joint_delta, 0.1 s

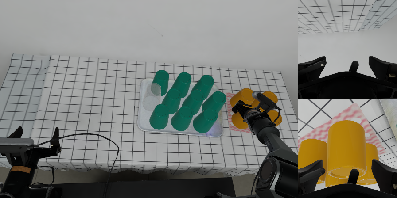R joints -18 92 -46 -43 14 58, 354 -457 83, 49 -37 -79, 62 78 2, 91. L joints 1 11 -14 -2 26 2, 185 310 214, 94 9 -34, -7 100 7, 99. Camera 5 10 838, 45 -5 -89, 4 -100 8

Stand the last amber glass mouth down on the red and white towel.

R500507497518511485501 L497498502517480481501
